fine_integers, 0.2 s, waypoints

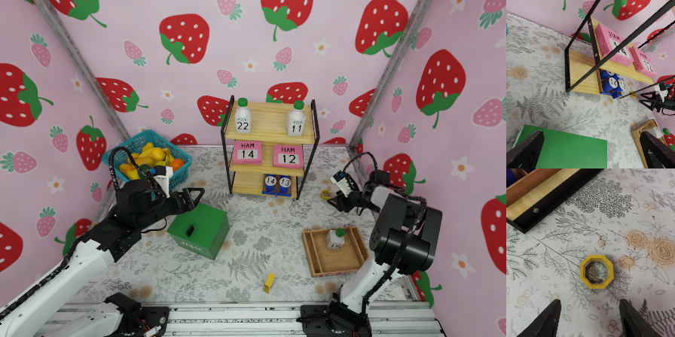R 403 -393 45, 53 42 -74, 61 -79 -1, 55. L 312 134 227, 72 -54 -44, -23 -79 57, 91. Camera -52 -59 791, 63 0 -77, -1 -100 0
40302,-39252,4482,-25830,-8663,-9897,5483,31235,13424,22696,22238,589,10874,9120

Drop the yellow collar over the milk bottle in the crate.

41036,-39942,4671,-25958,-8732,-10119,5558,31235,13424,22698,22229,581,10882,9120
